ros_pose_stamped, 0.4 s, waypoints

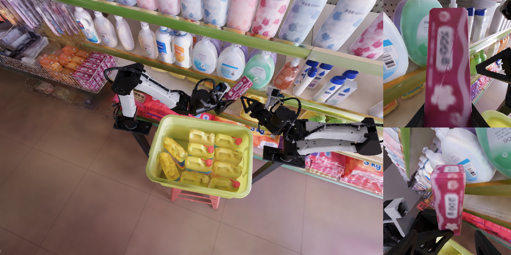R 118 -147 415, 69 72 -6, 47 -50 -73, 72. L 141 -76 377, 62 -78 -14, -78 -63 3, 43. Camera -407 -17 1077, 45 10 -89, 22 -98 0
right_pose: {position: {x: 0.1184, y: -0.1466, z: 0.4150}, orientation: {x: -0.728, y: 0.002, z: -0.471, w: 0.499}}
right_gripper: {position: 0.0716}
left_pose: {position: {x: 0.1413, y: -0.0756, z: 0.3767}, orientation: {x: 0.685, y: -0.319, z: 0.586, w: 0.293}}
left_gripper: {position: 0.0431}

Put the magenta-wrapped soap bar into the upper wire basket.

right_pose: {position: {x: 0.1097, y: -0.1620, z: 0.4103}, orientation: {x: -0.734, y: 0.011, z: -0.476, w: 0.484}}
right_gripper: {position: 0.0724}
left_pose: {position: {x: 0.1606, y: -0.0116, z: 0.3795}, orientation: {x: 0.682, y: -0.248, z: 0.642, w: 0.247}}
left_gripper: {position: 0.0000}
